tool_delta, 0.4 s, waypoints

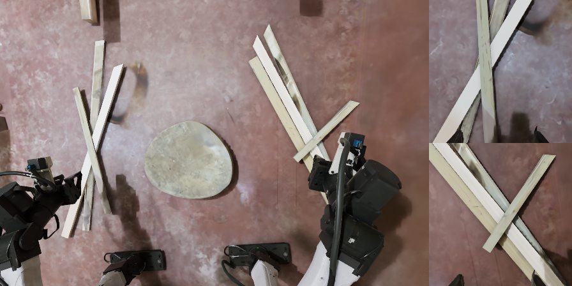R 180 672 -77, 4 91 42, 98 6 -20, 49. L -527 697 -138, -9 88 46, 99 2 16, 52. Camera 903, -14 99 -5, 99 14 0

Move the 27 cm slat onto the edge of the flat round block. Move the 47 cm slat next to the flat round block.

R536539622483486558499 L520469602507492492499
